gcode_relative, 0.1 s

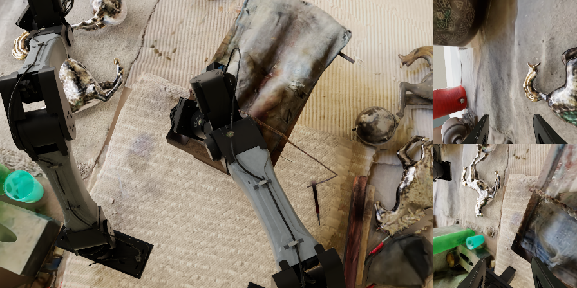R 294 124 325, 22 57 -79, 21 -82 -53, 52. L 436 589 196, 29 73 -62, 1 -65 -76, 49. Camera 24 -43 1229, 25 9 -96, 35 -94 0

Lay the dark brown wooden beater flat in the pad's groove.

T1 G91 G1 X-0.6 Y-13.9 Z3.9 A-0.1 B-1.4 C1.5 S52.1
T2 G91 G1 X-0.1 Y0.4 Z0.4 A0.1 B-0.1 C0.2 S50.4
